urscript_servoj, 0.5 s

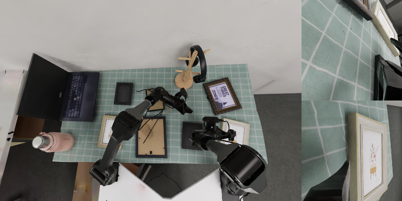R joints 43 108 -34 -51 59 90, 214 -304 77, 18 -75 -64, -15 -66 73, 96. L joints -34 148 -105 -71 64 69, 329 -136 54, -32 -82 -47, -71 -12 69, 0. Camera 153 8 893, 27 10 -96, 4 -100 -9
servoj([0.7445, 1.8899, -0.5861, -0.8901, 1.0331, 1.5654]) # right
rq_move(10) # right
servoj([-0.5878, 2.5804, -1.8385, -1.2402, 1.1166, 1.2058]) # left
rq_move(255) # left

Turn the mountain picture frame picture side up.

servoj([0.7460, 1.8914, -0.5861, -0.8749, 1.0436, 1.5449]) # right
rq_move(7) # right
